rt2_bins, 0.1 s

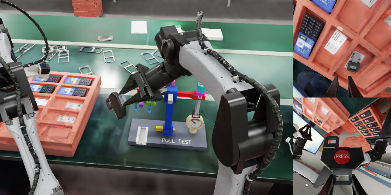R 261 67 282, -14 80 -59, -73 -49 -49, 30. L 400 463 154, 18 0 -98, -83 -54 -15, 18. Camera -262 -45 730, 76 8 -64, 10 -99 0

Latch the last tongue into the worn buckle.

0 128 128 128 128 128 128 255 128 130 125 128 130 125 204
